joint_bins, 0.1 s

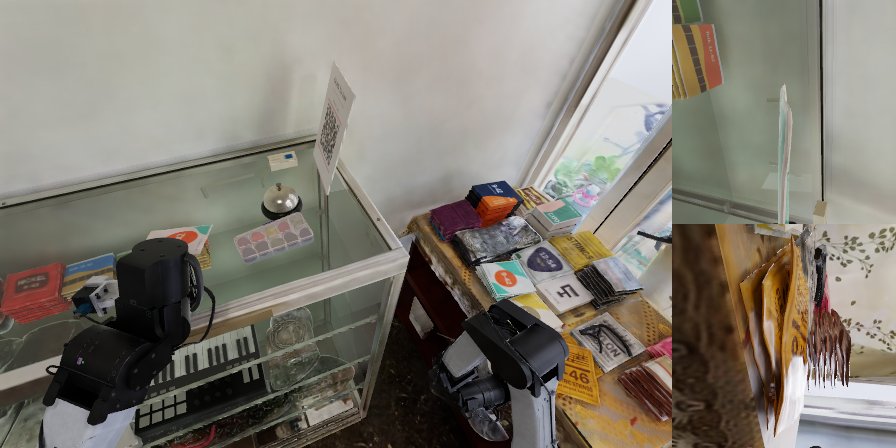R joints 26 119 35 -57 73 55, 196 -393 35, 23 -96 -18, -2 -19 98, 26. L joints -19 60 87 -53 -38 -102, 284 323 422, 87 35 -34, 35 5 94, 3. Camera -70 59 862, 69 -2 -73, -3 -100 0

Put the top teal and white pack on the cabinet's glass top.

126 132 129 128 128 132 69 128 127 126 129 128 128 0
